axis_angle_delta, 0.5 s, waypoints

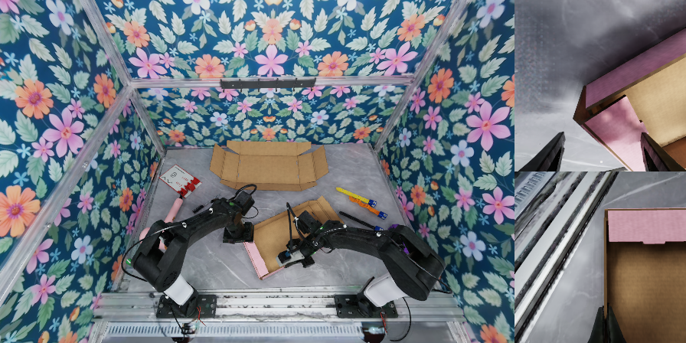R 128 -47 35, -31 60 -74, 89 45 -1, 3. L 216 120 44, -6 -18 -98, -5 -98 19, 70. Camera -107 50 910, 61 1 -79, 0 -100 -2

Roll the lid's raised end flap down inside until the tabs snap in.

right position: 0.0 -0.5 -0.8; rotation: -0.85 -0.47 0.21 2.3; gripper: 0.0
left position: -0.3 1.1 0.3; rotation: 0.13 -0.08 0.99 24.0; gripper: 7.1
